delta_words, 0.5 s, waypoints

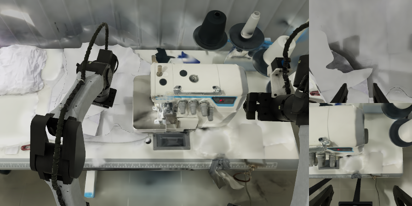R 299 570 283, 0 89 46, 100 1 -2, 93. L -182 791 403, -22 97 13, 96 24 -17, 39. Camera 879, 2 89 45, 100 -2 0

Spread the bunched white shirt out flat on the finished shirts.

L left 6 down 21 away 2 tipaway 0 open 1
